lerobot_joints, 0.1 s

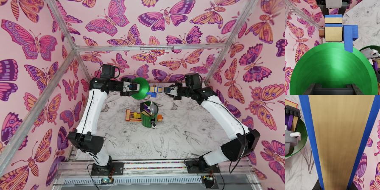R joints 21 88 90 -39 -24 -67, 386 -89 306, 53 64 -56, 78 -10 62, 31. L joints -11 97 114 -65 51 86, 358 103 372, 26 -85 -46, -77 10 -63, 48. Camera -105 73 888, 62 0 -78, -2 -100 -1
{"right_j1.pos": 20.8, "right_j2.pos": 88.3, "right_j3.pos": 89.9, "right_j4.pos": -39.3, "right_j5.pos": -24.3, "right_j6.pos": -67.1, "right_grip.pos": 33, "left_j1.pos": -10.8, "left_j2.pos": 97.0, "left_j3.pos": 114.2, "left_j4.pos": -65.2, "left_j5.pos": 50.9, "left_j6.pos": 86.2, "left_grip.pos": 50}

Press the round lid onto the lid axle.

{"right_j1.pos": 23.1, "right_j2.pos": 86.3, "right_j3.pos": 86.6, "right_j4.pos": -29.6, "right_j5.pos": -14.0, "right_j6.pos": -67.1, "right_grip.pos": 0, "left_j1.pos": -12.7, "left_j2.pos": 97.9, "left_j3.pos": 119.2, "left_j4.pos": -62.6, "left_j5.pos": 43.2, "left_j6.pos": 90.4, "left_grip.pos": 3}
